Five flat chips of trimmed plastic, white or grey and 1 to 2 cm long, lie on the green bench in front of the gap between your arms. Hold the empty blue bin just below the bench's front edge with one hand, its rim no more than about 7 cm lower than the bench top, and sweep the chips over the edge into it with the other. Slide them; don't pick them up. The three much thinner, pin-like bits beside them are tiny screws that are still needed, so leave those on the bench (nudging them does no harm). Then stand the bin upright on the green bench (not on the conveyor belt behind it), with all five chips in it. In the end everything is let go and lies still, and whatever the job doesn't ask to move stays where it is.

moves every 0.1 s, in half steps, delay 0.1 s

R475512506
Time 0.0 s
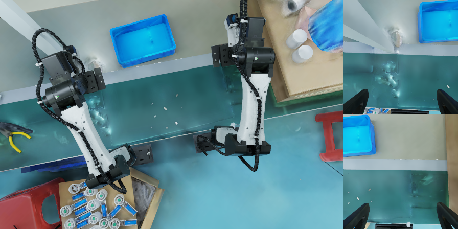C581 R547699335491588547598499520094 L427702311489589544597501523094

R449524512504500501500
R426534516506500501493
R426530520510504502493
R429518525518508503495
R456502523518510503500
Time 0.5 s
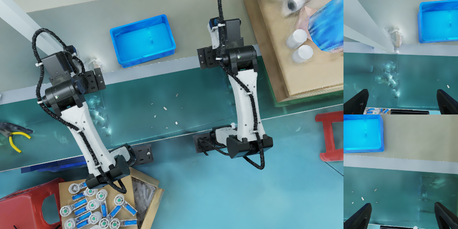C581 R535707336488589544597500526088 L427702311489589544597501523094

R455502525518512503495
R449504526518510503495
R431518525516508503500
R450514522512508502500
R451516529512510502495
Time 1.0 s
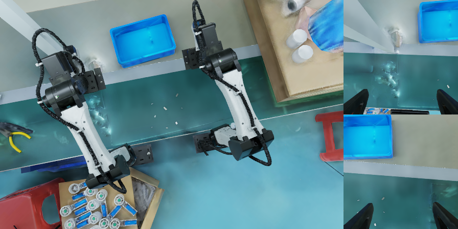C581 R522712338487586549596499526083 L427702311489589544597501523094

R446522534512510502495
R428532531512508502500
R447524526510508502500
R449520530512508502495
R444520532514510502495
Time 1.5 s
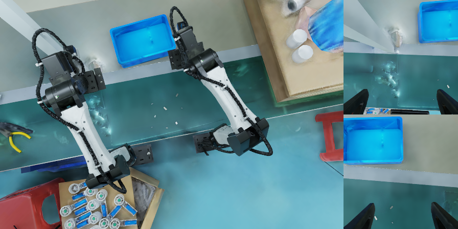C581 R510717341487585551597499526078 L427702311489589544597501523094

R426528531514506502500
R445524526510506502500
R447522528512508502494
R443520529514508502494
R425528528514506502500
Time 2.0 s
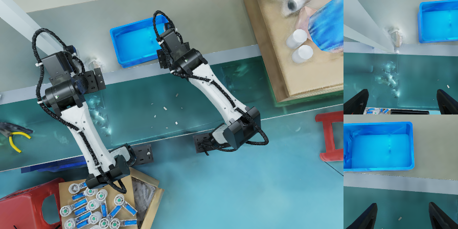C581 R499723344487583554597499526071 L427702311489589544597501523094

R443524525510506502500
R445518528512508504495
R438512531514508504495
R420516532515506505500
R436506530513506506500
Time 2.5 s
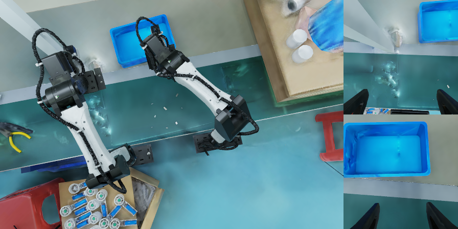C581 R486731346487582555596497526065 L427702311489589544597501523094

R436500532515506508495
R431496536517508509495
R413502537519506509500
R432502530515504506500
R437506528515506506494
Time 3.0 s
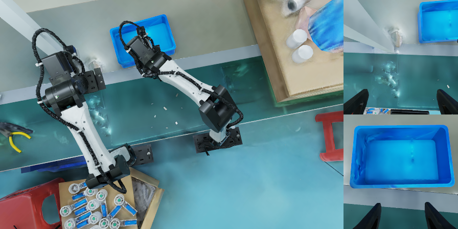C581 R473738349486580558596497527061 L427702311489589544597501523094

R432502534515506506494
R413506537517506507500
R431504527515504506500
R435508524514506504495
R435506528514506504495
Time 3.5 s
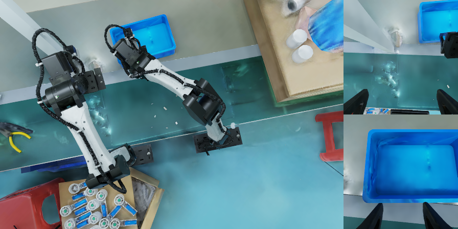C581 R461744352485578560596497528055 L427702311489589544597501523094

R422508532515506506500
R437510524514504504500
R448508520512504504495
R454502521512506504495
R452496523513506506500
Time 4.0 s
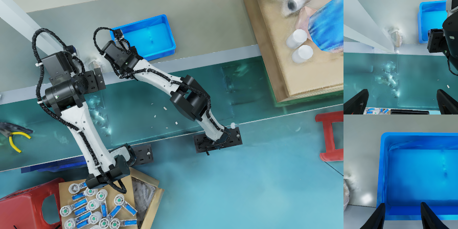C581 R450748355484576563596497528048 L427702311489589544597501523094

R456500519512506504500
R463500514510506504500
R469500515510506504500
R476498512510504504500
R478498513508504501500
